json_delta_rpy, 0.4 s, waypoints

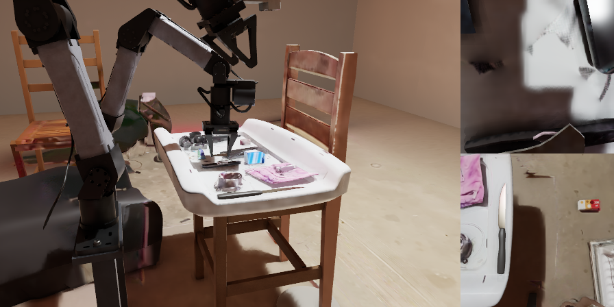R 272 -269 323, 48 0 -88, 0 -100 0, 92. L 330 105 42, -3 0 -100, 99 -14 -3, 47. Camera 56 -914 345, 27 92 -28, 96 -29 -1

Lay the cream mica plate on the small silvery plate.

{"right": {"position": {"x": -0.1, "y": 0.1, "z": 0.2}}, "left": {"position": {"x": 3.5, "y": -4.5, "z": 2.5}, "rotation": {"roll": -0.5, "pitch": -1.7, "yaw": 0.2}, "grip": 0.47}}
